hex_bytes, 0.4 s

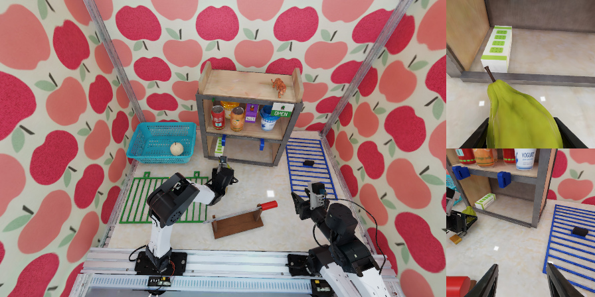R 300 662 304, -24 33 91, 97 0 26, 54. L 8 819 511, 14 45 88, 99 -3 -14, 62. Camera 867, 0 78 62, 100 0 0

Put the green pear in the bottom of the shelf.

80080080080080080069A7F48AB8347DE8448417BB
